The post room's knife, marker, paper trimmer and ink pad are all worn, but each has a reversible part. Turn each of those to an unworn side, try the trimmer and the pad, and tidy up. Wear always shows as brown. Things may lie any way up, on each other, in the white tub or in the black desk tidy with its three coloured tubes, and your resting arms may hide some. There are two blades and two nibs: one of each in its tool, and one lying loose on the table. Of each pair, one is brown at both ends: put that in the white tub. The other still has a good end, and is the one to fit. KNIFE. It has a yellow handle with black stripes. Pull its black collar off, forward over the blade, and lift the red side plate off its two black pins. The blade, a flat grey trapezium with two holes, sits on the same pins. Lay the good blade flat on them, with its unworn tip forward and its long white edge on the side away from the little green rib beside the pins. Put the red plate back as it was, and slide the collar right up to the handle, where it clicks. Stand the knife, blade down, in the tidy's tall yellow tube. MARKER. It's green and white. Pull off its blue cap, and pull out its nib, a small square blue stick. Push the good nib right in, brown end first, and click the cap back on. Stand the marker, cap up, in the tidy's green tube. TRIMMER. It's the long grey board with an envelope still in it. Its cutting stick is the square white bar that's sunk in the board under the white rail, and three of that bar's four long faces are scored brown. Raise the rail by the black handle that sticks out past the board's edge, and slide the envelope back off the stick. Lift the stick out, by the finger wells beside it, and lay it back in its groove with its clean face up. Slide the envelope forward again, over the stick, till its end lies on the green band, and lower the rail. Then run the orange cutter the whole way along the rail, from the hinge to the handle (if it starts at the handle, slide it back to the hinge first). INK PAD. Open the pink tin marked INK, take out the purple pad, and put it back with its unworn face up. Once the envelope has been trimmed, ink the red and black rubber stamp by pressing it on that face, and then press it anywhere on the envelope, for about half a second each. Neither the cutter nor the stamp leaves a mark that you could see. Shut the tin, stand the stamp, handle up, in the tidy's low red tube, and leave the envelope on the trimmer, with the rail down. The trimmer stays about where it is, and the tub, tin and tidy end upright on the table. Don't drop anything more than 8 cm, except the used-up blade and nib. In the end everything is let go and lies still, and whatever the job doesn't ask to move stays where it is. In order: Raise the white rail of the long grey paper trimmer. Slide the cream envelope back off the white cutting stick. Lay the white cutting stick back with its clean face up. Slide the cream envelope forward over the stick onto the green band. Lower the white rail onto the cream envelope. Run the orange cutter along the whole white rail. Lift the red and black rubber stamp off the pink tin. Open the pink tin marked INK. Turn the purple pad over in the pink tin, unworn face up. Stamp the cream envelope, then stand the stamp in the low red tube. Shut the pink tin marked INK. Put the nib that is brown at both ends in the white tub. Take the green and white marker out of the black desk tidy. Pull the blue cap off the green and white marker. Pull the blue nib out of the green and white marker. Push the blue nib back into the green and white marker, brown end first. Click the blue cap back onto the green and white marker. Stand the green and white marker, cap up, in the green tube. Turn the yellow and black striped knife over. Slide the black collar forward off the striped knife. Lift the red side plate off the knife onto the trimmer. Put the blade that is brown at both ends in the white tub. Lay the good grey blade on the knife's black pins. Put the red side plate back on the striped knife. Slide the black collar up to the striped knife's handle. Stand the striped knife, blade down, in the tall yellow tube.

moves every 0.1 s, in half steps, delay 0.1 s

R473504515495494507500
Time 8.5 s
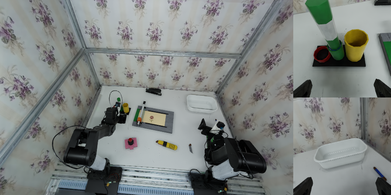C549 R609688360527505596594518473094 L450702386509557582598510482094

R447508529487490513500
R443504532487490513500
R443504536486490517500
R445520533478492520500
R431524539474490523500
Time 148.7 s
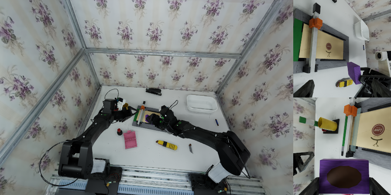C549 R507687362437560550568574497070 L482679370578547542555417490087

R513430533505492550500 L558486523492494459500
R513424535505492554500 L561476528493494452500
R504432522506490546500 L549480526496494462500
R515430529507492548500 L554480523494494458500
R517428529507490552500 L559472527498492454500
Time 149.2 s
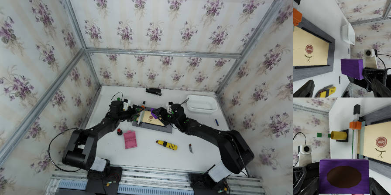C549 R515681371428545553548587492070 L493679374585531542535406499087

R508438519508488543500 L546478524498494462500
R514444525508490543500 L544482522496492462500
R508452519506490540500 L537472525499490464500
R508462517504488538500 L537476525501490464500
R507470513503490532500 L530482517499492472500
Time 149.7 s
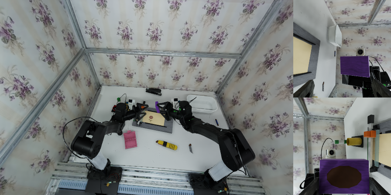C549 R521672378421527555526596491070 L503677377589514543513401503087

R503484508504490524500 L524482516500492474500
R494496499506488520500 L518482516500492476500
R492506497507488515500 L517488514500492478500
R494508497507490511500 L517492514498494482500
R496506498507490511500 L515488513500494482500
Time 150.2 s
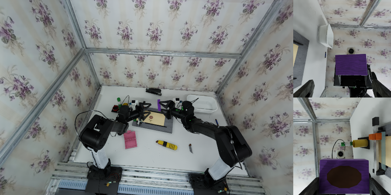C549 R523673381419519555516598490070 L509676379589503545500400507087

R496502498509490511500 L515486515502494482500
R496504498507490509500 L516486517502494484500
R495504494507490507500 L513486515503494486500
R493500493507490507500 L507484513503494490500
R493496491509490505500 L503488512503496494500
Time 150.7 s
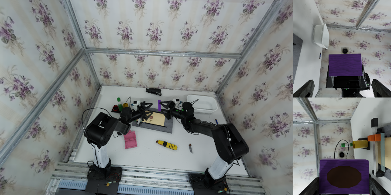C549 R524674382418516555512599490070 L512676380588497546492401508087

R493498491507490505500 L501492510504496496500
R493500491506490503500 L501494510
R493500491506492503500 L501496508
R493500493506492503500 L501498506
R495498494504494502500
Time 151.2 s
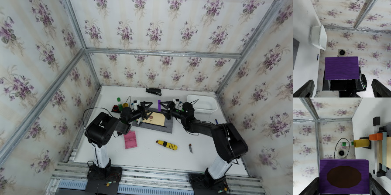C549 R524674381417514554511599492070 L512675381588495548490401507087

R496494496
R498496498
hold
hold
hold
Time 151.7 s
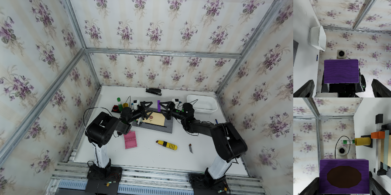C549 R523674381415512552510599493070 L512674381587494548489401506087

L517502508
L527502513498500500500
L530504515
L525506514
L519512514492498503500
L517514514492498503500
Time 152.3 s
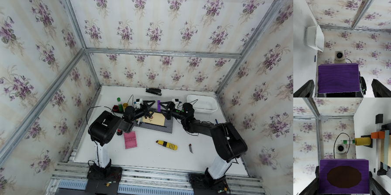C549 R523674381415512552510599493070 L517673383588492547488401504087

L515516513492500503500
L511516509492500503500
L511516509492500503500
L513512509492500503500
L513512509494498503500
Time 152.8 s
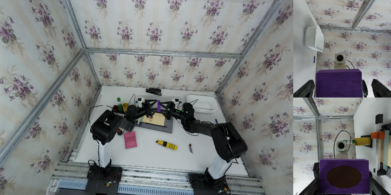C549 R523674381415512552510599493070 L520673385588492547488401505087

L509514507494498503500
L504514504494498503500
L500512504494500503500
L500510502494500503500
R500496502 L500510502
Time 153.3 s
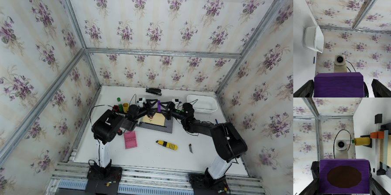C549 R523674381415513552510599493070 L521673386588492548488401506087

R500496502 L498512502494500505500
R500496502 L498510502496500502495
R500496500 L498506502498500502495
R500496502 L500502500500500502492
L500500500500500502492
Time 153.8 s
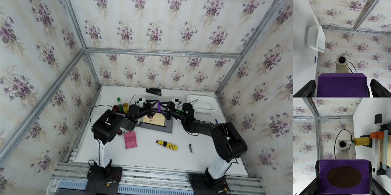C549 R523674381415513552511599493070 L521675386588494548489401508082

R500496502 L500500500500500500492
L500496500502500500492
L500494498502500500492
L500496498502500500492
L500496498502500500492
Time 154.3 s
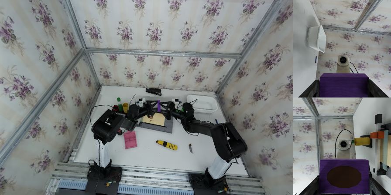C549 R523674381415513552511599493070 L521675386588495548489401509070

L500496498502500500495
L500496498502500500495
L500496498502500500506
hold
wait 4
R500498500502500502519
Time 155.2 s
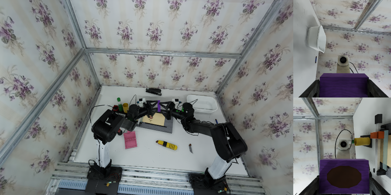C549 R523674381415513552511599493070 L521675386588495548489401509069

R500498500500500502519
R500498500500500500512
R500504500
R502506498
R502508498
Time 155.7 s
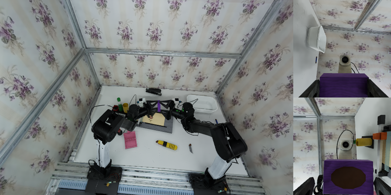C549 R523673381415511552510599495088 L521675386588495548490401508069

R519506488
R532504479
R540504472
R525504471
R517504470
R513510471496496498500
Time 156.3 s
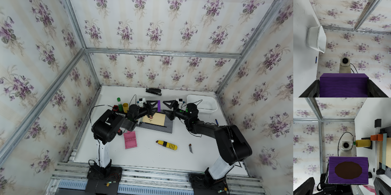C549 R529672380417511554509599495088 L521675386588495548490401508069

R517510472
R516508474
R514508477
R514510475498494498500
R514512475496494498500
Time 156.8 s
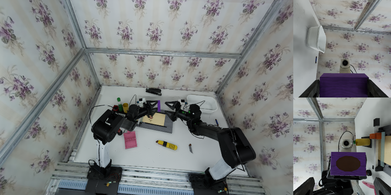C549 R532671378417511554509599495088 L521675386588495548490401508069

R512512477496496498500
R504510480
R500510482
R498512484496496498500
R498514484496496498500
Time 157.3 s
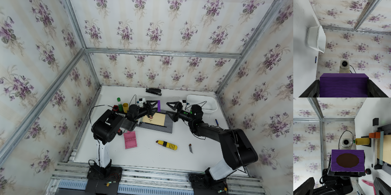C549 R534671376416510554509599495088 L521675386588494548489401508069

R499514486496496498500
R499510488
R499506492
R500502496
hold
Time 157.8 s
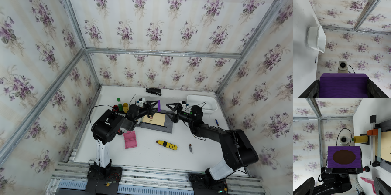C549 R534672375416512552510599493088 L521675386588494548489401508069

hold
hold
L493480495501500506500
L489460487499500512500
L475476468499498528500
L464508455498498542500
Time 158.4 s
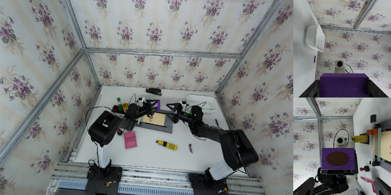C549 R534672374416512552510599493088 L520669384588495548490401507069

L455558448491496555500
L453590450484494564500
L449600451484494568500
L447596449484494568500
L444594443486494568500
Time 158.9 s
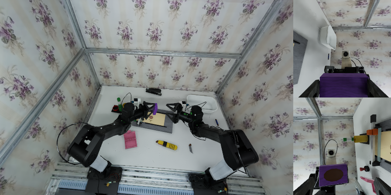C549 R534672374416512552510599493088 L512668373585516551516401505069

L444594439485496570500
L442596435485496570500
L441594433485496570500
L437594432485496570500
L435592430485496570500
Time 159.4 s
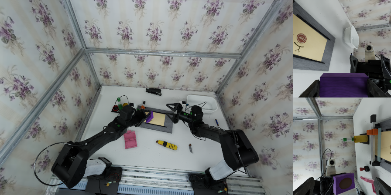C549 R534672374416512552510599493088 L503676363572544554548412508069

L431590430485494570500
L427586429485494570500
L423584429485494572500
L419582429485492572500
L417578430487492572500
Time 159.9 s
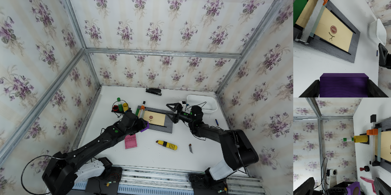C549 R534672374416512552510599493088 L495684350552567553574433511069

L415574432487492572500
L413570432489490573500
L409566432489488573500
L405562433491488573500
L402558437491486573500
